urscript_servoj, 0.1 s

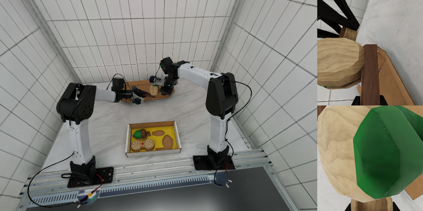R joints 31 111 98 -53 -2 -43, 420 -101 138, 36 21 -91, 89 -39 26, 35. L joints -17 120 71 17 59 100, 432 20 116, 17 -95 -27, -35 20 -92, 17. Camera -164 -1 675, 66 -7 -75, -11 -99 0
servoj([0.5398, 1.9400, 1.7167, -0.9262, -0.0315, -0.7572]) # right
rq_move(158) # right
servoj([-0.3013, 2.0871, 1.2466, 0.3006, 1.0221, 1.7374]) # left
rq_move(208) # left

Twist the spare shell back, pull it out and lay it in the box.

servoj([0.5544, 1.9488, 1.7102, -0.9413, -0.0223, -0.7732]) # right
rq_move(188) # right
servoj([-0.3099, 2.0555, 1.3892, -0.1831, 0.9818, 1.7032]) # left
rq_move(249) # left
